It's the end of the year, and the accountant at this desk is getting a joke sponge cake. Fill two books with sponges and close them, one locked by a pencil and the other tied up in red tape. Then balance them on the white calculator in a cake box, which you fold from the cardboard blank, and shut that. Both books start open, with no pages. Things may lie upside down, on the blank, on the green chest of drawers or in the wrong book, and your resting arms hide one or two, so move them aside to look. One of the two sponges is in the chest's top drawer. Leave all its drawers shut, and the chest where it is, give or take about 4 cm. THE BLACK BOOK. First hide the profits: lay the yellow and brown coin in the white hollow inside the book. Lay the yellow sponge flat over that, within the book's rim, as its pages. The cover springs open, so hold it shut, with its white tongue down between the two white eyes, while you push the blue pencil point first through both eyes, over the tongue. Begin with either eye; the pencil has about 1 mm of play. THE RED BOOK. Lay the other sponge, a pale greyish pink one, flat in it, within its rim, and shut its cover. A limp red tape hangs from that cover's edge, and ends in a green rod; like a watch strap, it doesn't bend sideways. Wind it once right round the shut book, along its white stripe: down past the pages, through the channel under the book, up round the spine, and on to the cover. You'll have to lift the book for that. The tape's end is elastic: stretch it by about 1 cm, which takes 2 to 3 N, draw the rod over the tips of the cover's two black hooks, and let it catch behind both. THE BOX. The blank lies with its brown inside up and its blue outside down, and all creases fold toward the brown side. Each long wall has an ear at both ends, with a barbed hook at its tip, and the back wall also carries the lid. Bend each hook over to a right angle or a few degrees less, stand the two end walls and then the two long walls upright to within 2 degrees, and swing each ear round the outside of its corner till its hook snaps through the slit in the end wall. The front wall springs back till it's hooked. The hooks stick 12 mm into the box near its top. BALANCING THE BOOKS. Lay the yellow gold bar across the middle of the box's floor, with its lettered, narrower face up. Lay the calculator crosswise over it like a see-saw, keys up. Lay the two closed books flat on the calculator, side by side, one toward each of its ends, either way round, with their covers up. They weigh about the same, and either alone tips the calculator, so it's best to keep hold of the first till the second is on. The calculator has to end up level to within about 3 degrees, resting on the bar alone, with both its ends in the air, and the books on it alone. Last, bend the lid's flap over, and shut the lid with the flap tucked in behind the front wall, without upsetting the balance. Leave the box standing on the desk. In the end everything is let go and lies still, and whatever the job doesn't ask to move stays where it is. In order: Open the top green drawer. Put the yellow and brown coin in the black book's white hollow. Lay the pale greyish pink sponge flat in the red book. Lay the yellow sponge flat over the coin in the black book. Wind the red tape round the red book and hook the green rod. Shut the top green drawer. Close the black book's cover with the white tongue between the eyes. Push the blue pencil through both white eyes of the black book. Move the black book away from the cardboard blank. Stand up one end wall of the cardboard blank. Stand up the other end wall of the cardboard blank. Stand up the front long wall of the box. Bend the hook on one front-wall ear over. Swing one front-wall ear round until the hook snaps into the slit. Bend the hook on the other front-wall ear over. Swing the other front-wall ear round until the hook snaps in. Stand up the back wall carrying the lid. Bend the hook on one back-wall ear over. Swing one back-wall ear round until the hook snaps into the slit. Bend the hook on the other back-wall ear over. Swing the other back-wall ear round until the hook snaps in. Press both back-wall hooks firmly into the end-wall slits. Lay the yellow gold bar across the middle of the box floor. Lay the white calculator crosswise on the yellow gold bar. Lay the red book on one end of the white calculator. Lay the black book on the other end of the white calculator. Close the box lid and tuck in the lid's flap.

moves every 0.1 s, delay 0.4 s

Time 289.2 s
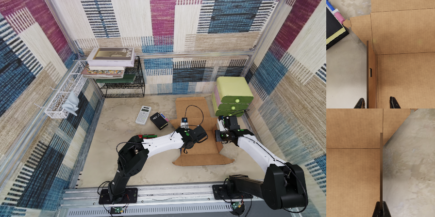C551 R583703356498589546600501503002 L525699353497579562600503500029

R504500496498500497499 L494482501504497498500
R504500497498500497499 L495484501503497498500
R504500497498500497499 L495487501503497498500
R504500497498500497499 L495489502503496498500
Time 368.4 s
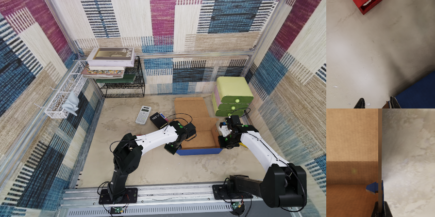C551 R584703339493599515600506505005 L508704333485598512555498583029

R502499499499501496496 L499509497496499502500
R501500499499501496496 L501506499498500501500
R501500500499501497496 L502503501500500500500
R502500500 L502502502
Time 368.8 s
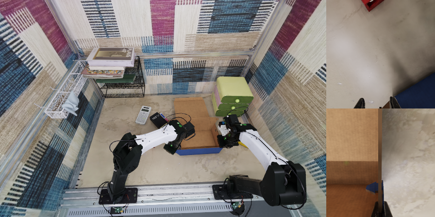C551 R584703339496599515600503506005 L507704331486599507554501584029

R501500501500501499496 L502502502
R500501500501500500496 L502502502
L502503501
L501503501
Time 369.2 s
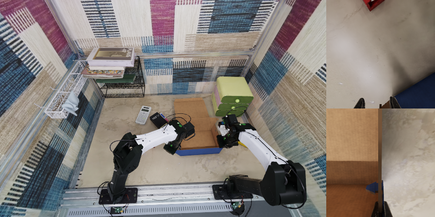C551 R584703339497599514600502506005 L507704331485599507554502584029

L501504501
L501504501
L501504501
L501504501
L501504501
L501504501
L501504501
L501504501
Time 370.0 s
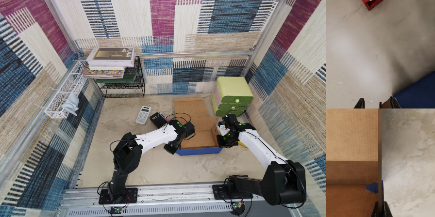C551 R584703340498599514600502505005 L508704332486599507554502584029

L500503500
L500502500
hold
hold
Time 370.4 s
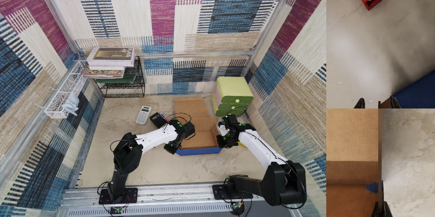C551 R584703339497599515600502505005 L508704332486599507554502584029

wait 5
L500501500501500500472
L500501500501500500472
L500501500501500500490
hold
hold
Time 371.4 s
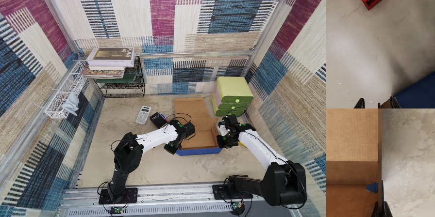C551 R584703339497599515600502505005 L508705332486599507554502584019

hold
hold
hold
hold
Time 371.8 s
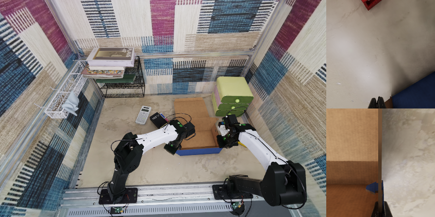C551 R584703339498599515600502505005 L508705332486599507554502584003

hold
L498499500
L498499500
L498499500
L498499500
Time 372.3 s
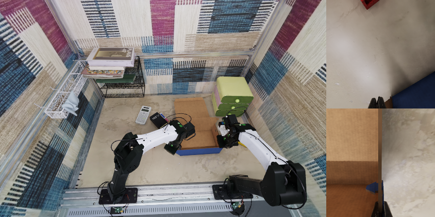C551 R584703339498599515600501505005 L508705332486599507554501584003

L498499500
L498499500
L499499500
L499499499
hold
L499498504502508500499
L499497507503516500499
L500496509504523500499
L501495510504526500499
L502495510504527501499
L502494511503527501499
L502494511503527501499
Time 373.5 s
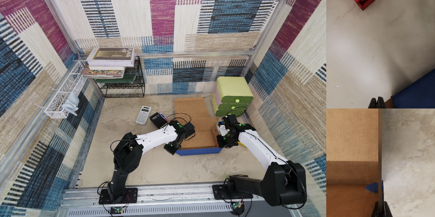C551 R584703340498599515600501505005 L508705332487599509560501580003

L503495511503527500499
L504495511503528500499
L504495511502528499499
L505495510502527499499
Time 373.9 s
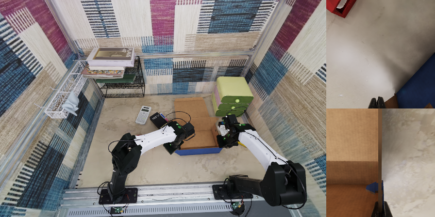C551 R584703340498599515600501505005 L509705333490599512578500563002

L506496509501527498499
L507496507501528498499
L508496506500528497499
L508496505500528497499
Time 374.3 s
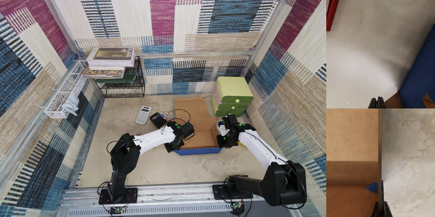C551 R584703340498599515600501505005 L509705335493599515591500541002

L508496505500528497499
L509496505500528497499
L509495505500528497499
L509495505500528497499
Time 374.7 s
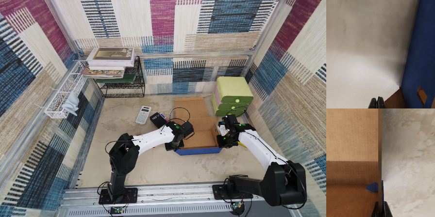C551 R584703340498599515600501505005 L510705336497599516599500517002

L509495505501528496499
L509496504501528496499
L509496504501528496499
L509495505500528496499
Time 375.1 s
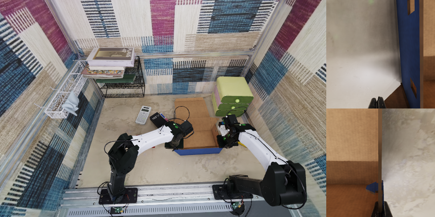C551 R584703339498599515600501504005 L512705336502599516600500491002

L509495504500529497499
L508495502500522497499
L506495502500515497499
R501499501 L504497502500509498499
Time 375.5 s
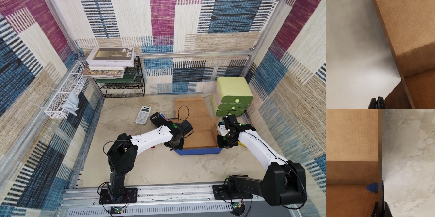C551 R584703339498599515600502505005 L513705337506599515594499467002

R502499501 L503499503500505500499
R502499501 L502499503500504500499
R502499501 L502499503500503500499
R502499501 L502499503500503500499
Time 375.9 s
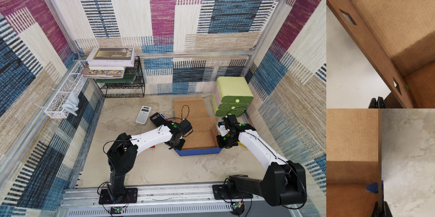C551 R583703339497599514600502506005 L514705337509599514587499450002

R502500501 L502499503
R501499501 L502499503
R501499501 L502499503
L502499503
R502499501 L502499503
R503499501 L502500502
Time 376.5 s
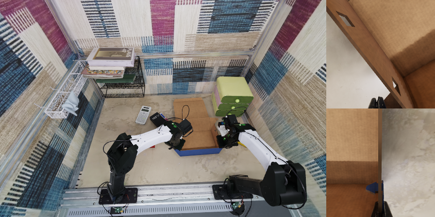C551 R583703339497599514600502506005 L514705337509599514586499449002

R503500501 L502501502
R503500501 L502501502
R502500501 L502501502
R502499501 L502501501
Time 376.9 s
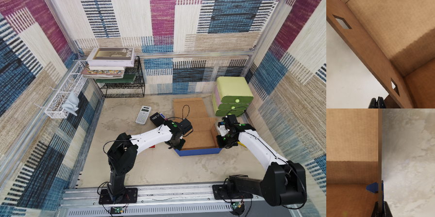C551 R583703339496599514600503506005 L514705338509599514585500447002

R503499501 L502501501
R503499501 L502501501
R503499501 L502501501
R503499501 L502501501
R503500501 L501501501
R502499501 L499501500500500500499
R502500501 L499501500500500500523
R503500501 L499500500500500500523
R503499502 L500501500500500500516
R503499502 L502500498
R502499502 L503500497
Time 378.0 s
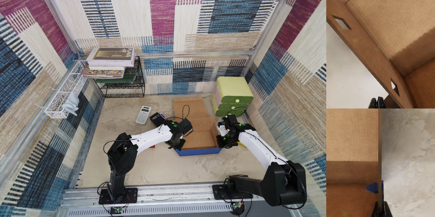C551 R583703339496599514600503506005 L514705338509599514584500446006

R502499502 L503500497
R502499501 L503489497
R503499502 L503479497
R503499502 L504472497500500497500
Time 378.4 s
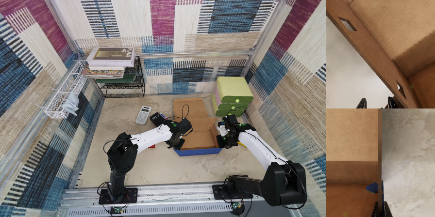C551 R583703339496599514600503507005 L513705339507599515584502446024

R503500502 L504470497501499497500
R502499502 L503472496500499497500
R502499501 L502471495500499497500
R503499502 L503471496500499496500
R503499502 L503473495500499496500
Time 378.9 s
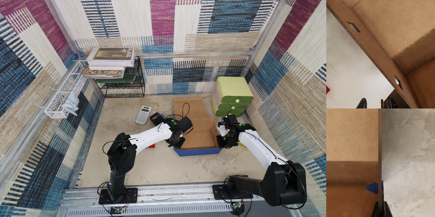C551 R583703339496599514600503507005 L513701339507599514584502446024

R503499502 L504480495501492498500
R502499502 L504486494501485499500
R502499502 L506493494501478500510
R502499502 L507501492500474500510
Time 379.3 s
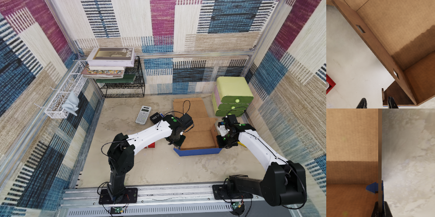C551 R583703339496599514600503507005 L513695339507599514584502446024

R503499502 L508503491500471500512
R503499502 L507501491500469499507
R503499502 L508496492501469498509
R502499502 L508494493502468498506
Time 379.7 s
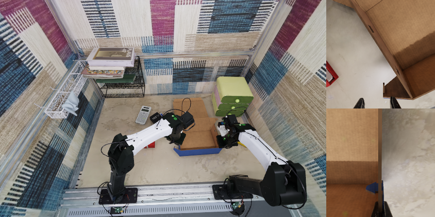C551 R583703339496599514600503507005 L513691339504599516590504457031

R502499502 L507495492502468498508
R502500501 L506497491502468499506
R503499502 L505498490501468499507
R503499502 L505497490501468499500
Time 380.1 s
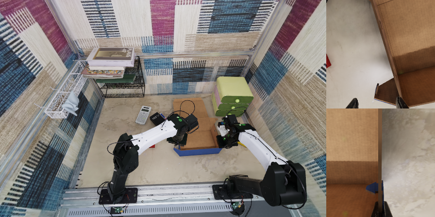C551 R583703339496599514600503507005 L514693338498599516598505482045

R502499501 L505497490501468499505
R502499502 L504497490501468499500
R502499502 L504498489501469500500
R503499502 L503498488501469500500
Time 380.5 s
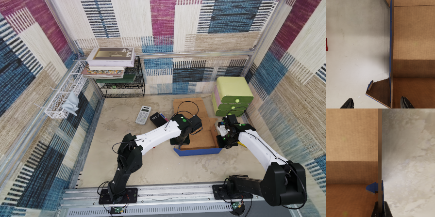C551 R583703339496599514600503507005 L517692337493598517599505510054

R502499502 L503498487500469500500
R502499502 L502498487500468500500
R502499502 L501498488500476501500
R503499502 L500499489499484501500
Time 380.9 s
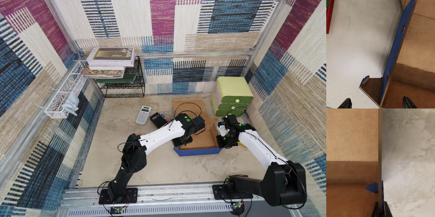C551 R583703339496599514600503507005 L519692336490598515592504538058

R503499502 L499497489498492499500
R502499502 L500495490498495498500
R502499501 L501495491498497497500
R502500501 L501495491498497498500
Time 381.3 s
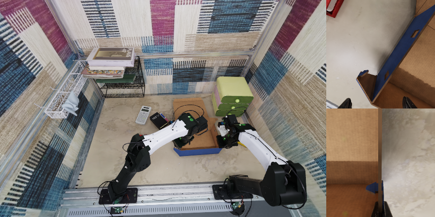C551 R583703339496599514600503507005 L520692335486598514580503560058

R502500501 L501495491498497498500
R502499502 L501495491498497498500
R502500501 L501495491498498498500
R503499501 L501495491498498498500
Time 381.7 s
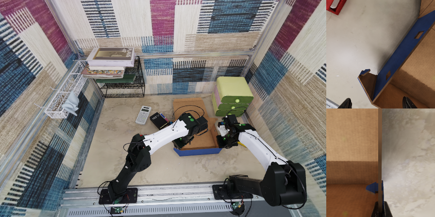C551 R583703339496599514600503507005 L520692335486598513578503563058

R502500501 L501495491498498498500
R502500501 L501495491498498498500
R502499502 L501495491498498498500
R503499502 L501495491498498498500
R503499502 L500495492499498498500
R502499501 L500495493
R502500501 L499495494
R502499501 L499494496
R502499501 L499493497
R502500501 L500493497
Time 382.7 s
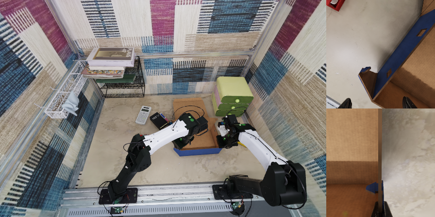C551 R583703339496599514600503507005 L520692334486598511577503564058

R502500501 L500493497
R502500502 L500493497
R503499501 L500493497
R503499502 L500493498
R502499502 L499494498
R502499502 L499496499
R502499501 L499498499
R502499502
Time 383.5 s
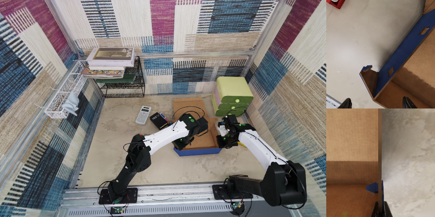C551 R583703339496599514600503507005 L520692333486598511576503564058

R502500502
R502499502 L500507498501499498500
R503499502 L501514497502498497500
R503499501 L503520498503497496500
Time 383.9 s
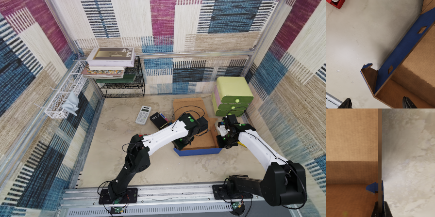C551 R583703339496599514600503507005 L520691333487599512576502564058

R502500502 L509520502504498494500
R502500502 L511518504504498494500
R502500501 L511515506504499495500
R502499502 L510511506503499495500
R502499502 L508509506503500496500
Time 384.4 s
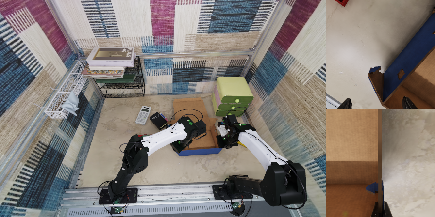C551 R583703339496599514600503507005 L518696331486598511575504566058

R502499502 L506509505503500497500
R502500502 L505509504502500497500
R502500501 L505505504502500497500
R503499502 L505502504502500497500
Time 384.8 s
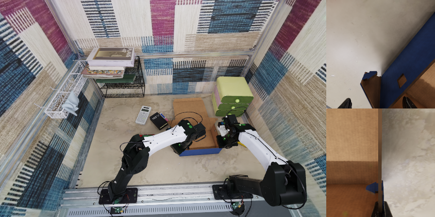C551 R583703339496599514600503507005 L519701331488599512575501566058

R503499502 L505499504502500497500
R502499501 L504501504501500499500
R502499501 L502503503500501500500
R502500502 L502503503
